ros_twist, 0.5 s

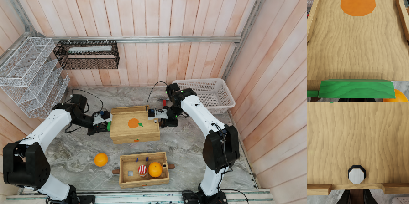R 321 -120 163, -1 42 -91, 100 6 2, 16. L 304 155 163, 6 -72 -69, -100 -6 -2, 16. Camera -119 -62 882, 63 -1 -77, -2 -100 0

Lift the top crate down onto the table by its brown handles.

right_twist: {linear: {x: -0.032, y: -0.010, z: -0.080}, angular: {x: 0.00, y: 0.04, z: 0.01}}
right_gripper: {position: 0.000}
left_twist: {linear: {x: -0.031, y: -0.010, z: -0.082}, angular: {x: 0.00, y: 0.02, z: -0.02}}
left_gripper: {position: 0.000}
